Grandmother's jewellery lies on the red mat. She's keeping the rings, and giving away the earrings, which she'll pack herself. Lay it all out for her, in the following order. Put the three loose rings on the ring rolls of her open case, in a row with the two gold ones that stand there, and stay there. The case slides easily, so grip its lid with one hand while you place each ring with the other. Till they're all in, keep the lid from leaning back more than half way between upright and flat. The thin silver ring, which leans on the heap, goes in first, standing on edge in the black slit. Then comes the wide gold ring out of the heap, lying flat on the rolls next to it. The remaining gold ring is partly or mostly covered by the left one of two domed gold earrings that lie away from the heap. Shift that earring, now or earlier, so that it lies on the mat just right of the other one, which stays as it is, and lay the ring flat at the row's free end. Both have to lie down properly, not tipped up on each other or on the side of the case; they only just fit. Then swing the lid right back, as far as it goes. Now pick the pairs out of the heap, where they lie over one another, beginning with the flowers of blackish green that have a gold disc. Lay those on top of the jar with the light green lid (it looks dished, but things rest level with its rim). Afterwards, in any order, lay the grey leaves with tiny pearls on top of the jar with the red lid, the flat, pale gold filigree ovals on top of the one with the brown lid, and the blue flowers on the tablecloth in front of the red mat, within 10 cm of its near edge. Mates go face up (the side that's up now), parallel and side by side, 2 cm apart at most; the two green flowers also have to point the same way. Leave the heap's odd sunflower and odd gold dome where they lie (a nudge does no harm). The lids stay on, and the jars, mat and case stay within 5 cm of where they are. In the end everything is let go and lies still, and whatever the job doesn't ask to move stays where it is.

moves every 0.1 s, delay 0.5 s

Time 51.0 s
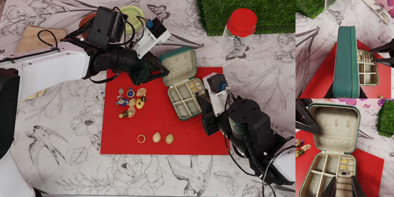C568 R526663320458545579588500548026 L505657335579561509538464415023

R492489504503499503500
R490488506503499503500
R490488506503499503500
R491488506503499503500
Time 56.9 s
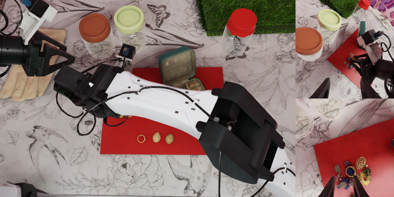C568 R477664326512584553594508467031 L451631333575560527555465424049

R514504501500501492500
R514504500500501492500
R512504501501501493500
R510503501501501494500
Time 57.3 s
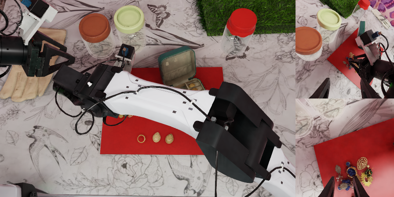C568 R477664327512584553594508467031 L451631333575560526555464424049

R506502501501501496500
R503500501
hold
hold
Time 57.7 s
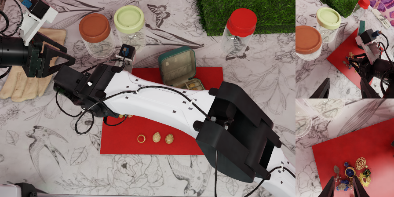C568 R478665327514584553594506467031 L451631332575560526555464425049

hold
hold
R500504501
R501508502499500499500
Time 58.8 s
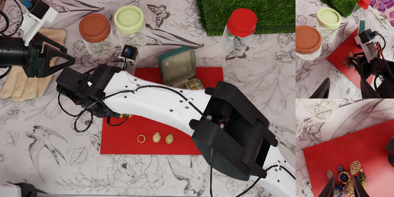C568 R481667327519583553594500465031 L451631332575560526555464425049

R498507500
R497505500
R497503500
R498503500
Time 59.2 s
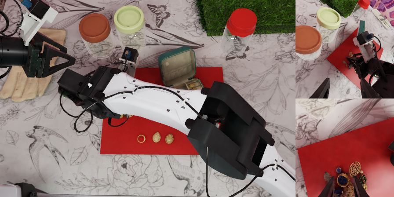C568 R481670327521583552594499465031 L451631332575560526555464425049

R498502500
R498502500
R499503500
R499503499
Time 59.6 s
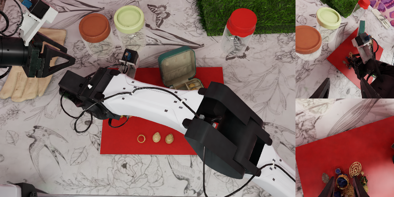C568 R481671327521583552594498465031 L451631332575560526555464425049

R500502499
R501502499
R501502499
R501502499
R501502499
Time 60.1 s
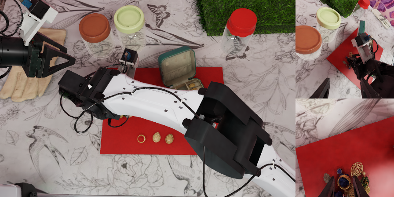C568 R480671328520583552594499466031 L451631332575560526555464425049

R501502499
R501502499
hold
hold
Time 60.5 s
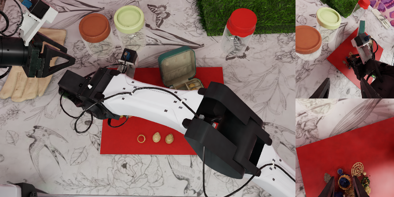C568 R481672328520583552594498466031 L451631332575560526555464425050

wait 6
R500500500499500500495
R500500500499500500495
R500500500499500500495
R499499500500500500495
R499498500500500500495
R499498500500500500495
R499498500500500500495
R499498500500500500495
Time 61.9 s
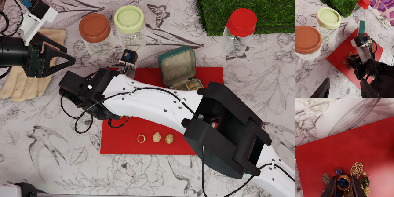C568 R481672327521583552594498466027 L451631332575560526555464425049

R499498500500500500495
R499498500500500500508
R497479501502500504500
R495460502504500508500
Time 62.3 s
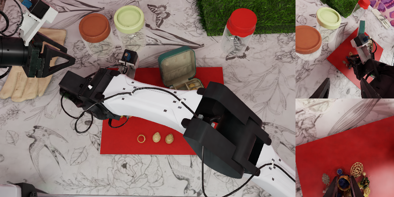C568 R481672327521583552594498466022 L451631332575560526555464425050

R499458500504500508500
R503456498504500507500
R503458498504500507500
R503464498503500506500
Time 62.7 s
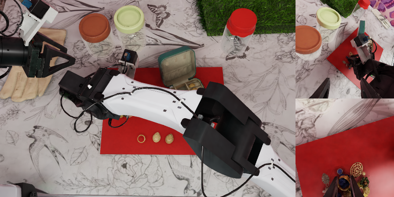C568 R481672327521583552594497466021 L451631332575560526555464425050

R499469500503500506500
R496471502504500507500
R496479502503500505500
R497484501502500504500
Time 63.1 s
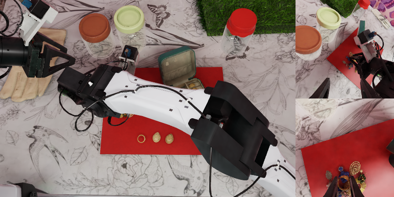C568 R481666327519583553594501466022 L451631332575560526555464425050

R497487501502500504500
R497490501502500503500
R498493501
R498495501501500502500
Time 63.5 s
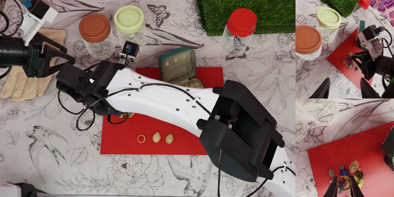C568 R481663327517583554594503466022 L451631332575561526555464425050

R498498500
R499500500501500501500
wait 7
R500498501
R500497501
R500497501
R500483494500498503500
R501469489501495507500
R505467483501491507500
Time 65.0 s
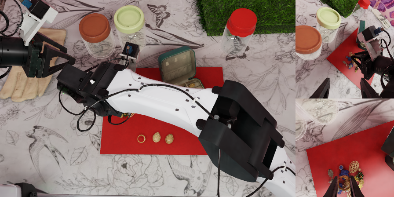C568 R481664327517583554594503466022 L451631332575561526555464425050

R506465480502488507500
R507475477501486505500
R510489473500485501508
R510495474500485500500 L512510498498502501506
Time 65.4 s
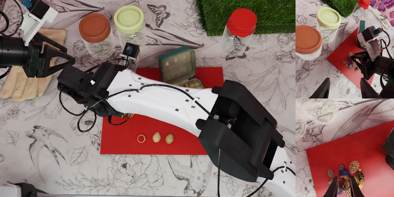C568 R482664326517583553594502467022 L451631332575561526555464425050

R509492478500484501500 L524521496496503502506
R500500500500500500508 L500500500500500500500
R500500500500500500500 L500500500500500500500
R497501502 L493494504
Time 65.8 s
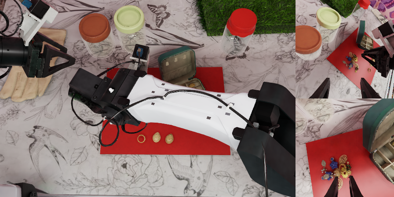C568 R489657319510583555597503477019 L451631332575561526555464425050

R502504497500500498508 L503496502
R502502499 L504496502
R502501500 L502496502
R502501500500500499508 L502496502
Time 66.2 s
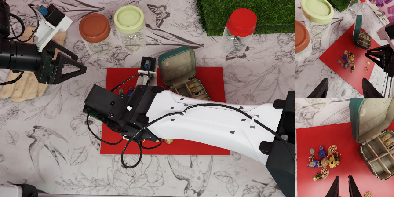C568 R492658315508583555599501484017 L453635330575562522555461426055

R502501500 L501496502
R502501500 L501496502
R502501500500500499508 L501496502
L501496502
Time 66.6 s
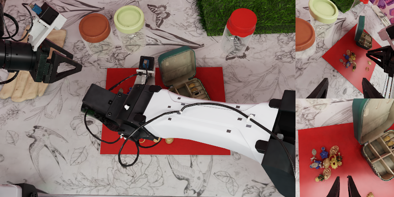C568 R492658314508583555599500484015 L453635330575562522555461426055

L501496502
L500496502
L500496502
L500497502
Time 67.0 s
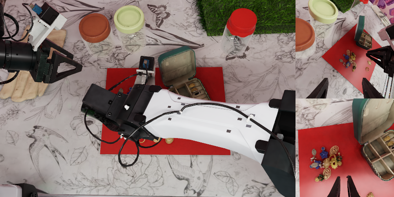C568 R492658314508583555599500484013 L454635330575562522554461426055

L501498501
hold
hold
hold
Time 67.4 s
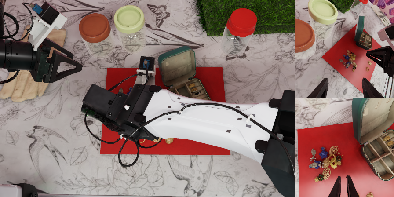C568 R493659314509583555599500484012 L454635330575562522554462425055

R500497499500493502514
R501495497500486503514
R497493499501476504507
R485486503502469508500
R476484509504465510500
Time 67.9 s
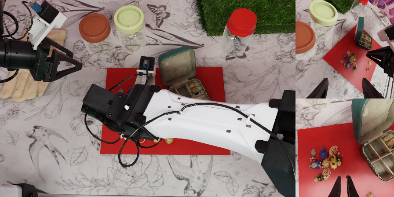C568 R493659314509583555599500484012 L454634331575562523554462425055

R473487509504462510500
R471488508504460509500
R470487507505459510500
R468483507506458511500
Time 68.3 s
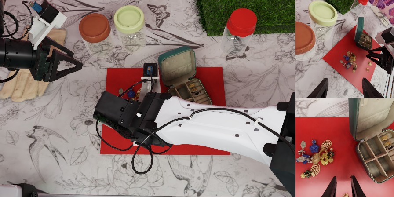C568 R497662312506584554600495498025 L454634331575562523554462425055

R468482506506458511500
R468490506505459510500
R470500506504461509500
R471502506504464509500
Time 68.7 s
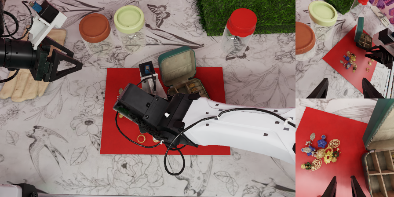C568 R496664314485584552594496533025 L454634331575562523554462425055

R473506506504467509500
R471502507504472510500
R469495508505476511500
R471493506504483510500
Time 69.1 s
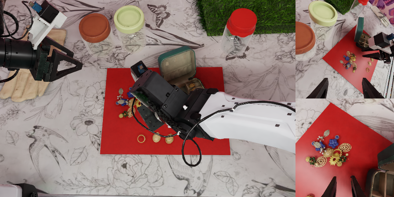C568 R494666317466583545578498563025 L454634331575562523554462425055

R474492504503488509500
R478489506503492508500
R481487508504495507500
R482485508503496507500
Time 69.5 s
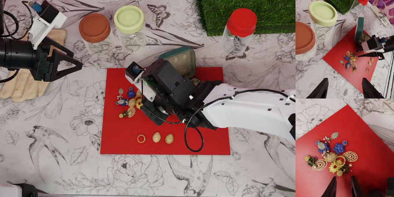C568 R492670320456581538563498578025 L454634331575562523554462425055

R483485508503497508500
R483486508503497508500
R484487507502497507500
R484488506502497507500
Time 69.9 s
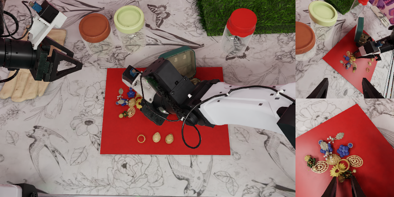C568 R490672320453581534556498583025 L454634331575562523554462425055

R485488506502497507500
R486489505502497506500
R490492503501498505500
R494495501500498503500
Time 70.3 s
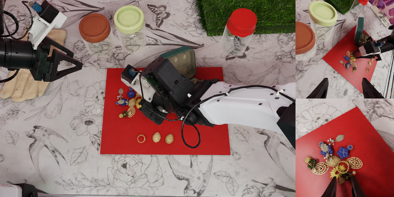C568 R489672321452581535556497583025 L454634331575562523554462425055

R497499499
hold
hold
hold
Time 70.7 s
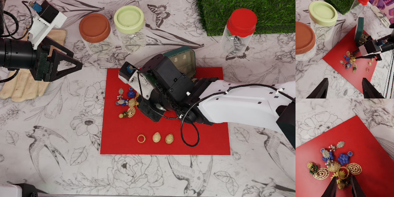C568 R487669322448578536555498584025 L454634331575562523554462425055

hold
hold
R500501501
R500502502
